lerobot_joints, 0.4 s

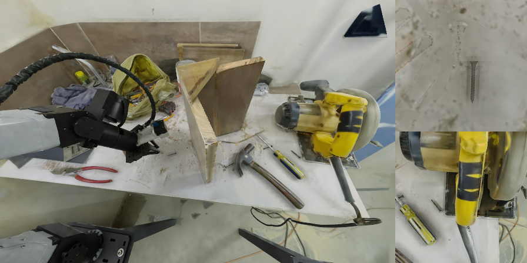R joints -13 78 98 -83 -7 -12, 279 -356 314, 46 1 -89, 0 -100 -1, 93. L joints -9 86 45 -33 23 54, 275 199 62, 19 -44 -88, -91 -40 0, 17. Camera 112 12 457, 53 11 -84, 11 -99 -6
{"right_j1.pos": -13.3, "right_j2.pos": 77.8, "right_j3.pos": 98.0, "right_j4.pos": -83.5, "right_j5.pos": -6.7, "right_j6.pos": -11.6, "right_grip.pos": 100, "left_j1.pos": -9.2, "left_j2.pos": 85.6, "left_j3.pos": 45.3, "left_j4.pos": -33.4, "left_j5.pos": 23.4, "left_j6.pos": 53.6, "left_grip.pos": 18}

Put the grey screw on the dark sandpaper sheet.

{"right_j1.pos": -13.3, "right_j2.pos": 77.8, "right_j3.pos": 98.0, "right_j4.pos": -83.5, "right_j5.pos": -6.7, "right_j6.pos": -11.6, "right_grip.pos": 100, "left_j1.pos": -9.4, "left_j2.pos": 85.1, "left_j3.pos": 46.3, "left_j4.pos": -35.2, "left_j5.pos": 25.1, "left_j6.pos": 55.1, "left_grip.pos": 19}
